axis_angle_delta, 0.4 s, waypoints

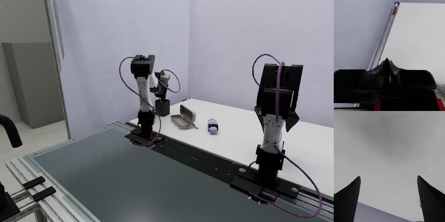R 214 -263 134, 40 21 -89, -66 74 -13, 93. L 346 483 119, 90 30 -32, 27 -95 -13, 12. Camera -708 -440 511, 72 61 -34, 65 -76 0

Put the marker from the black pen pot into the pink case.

right position: 0.0 0.0 0.0
left position: -0.1 -0.3 2.8; rotation: -0.54 0.83 0.09 5.0; gripper: 0.0
